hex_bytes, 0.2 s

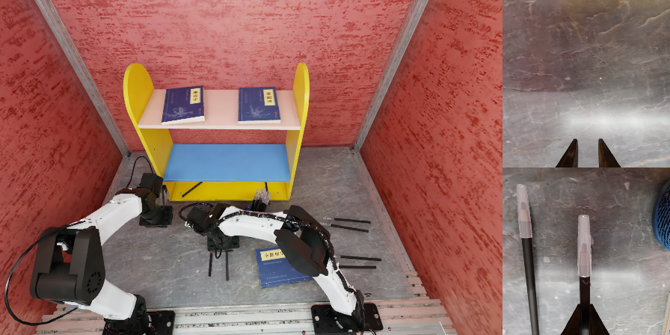R -91 811 347, 2 99 16, 99 -3 10, 7. L -320 781 423, -1 97 23, 100 0 3, 19. Camera 855, 0 75 66, 100 0 0

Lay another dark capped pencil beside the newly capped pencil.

80E8018517DF80683AFFF8038007FC7FF807800CAD
